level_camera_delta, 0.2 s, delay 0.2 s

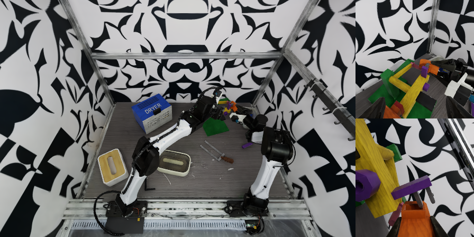R 377 719 657, -50 -5 86, 34 -93 14, 37. L 219 602 573, 62 28 73, 77 0 -64, 76. Camera 894, 0 78 62, 100 0 0

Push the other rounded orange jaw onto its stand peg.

R500478498505500498463 L500500500500500500501
